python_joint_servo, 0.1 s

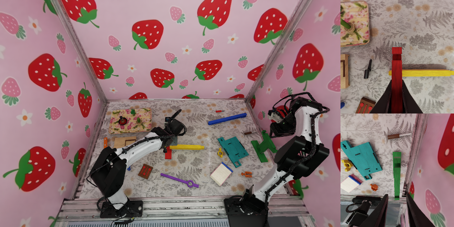R joints -33 108 107 -88 0 -39, 295 -498 192, 2 -1 -100, 9 -100 1, 39. L joints -44 97 72 -41 -20 -37, 324 74 131, 52 -3 -86, -4 -100 1, 16. Camera -107 71 893, 63 -1 -78, -2 -100 0
right.servo_j([-0.572, 1.880, 1.863, -1.531, 0.004, -0.674])
right.gripper.move(0.039)
left.servo_j([-0.765, 1.687, 1.260, -0.711, -0.344, -0.647])
left.gripper.move(0.016)

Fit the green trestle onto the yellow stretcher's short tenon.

right.servo_j([-0.571, 1.896, 1.867, -1.543, 0.014, -0.664])
right.gripper.move(0.038)
left.servo_j([-0.765, 1.694, 1.254, -0.729, -0.332, -0.654])
left.gripper.move(0.000)
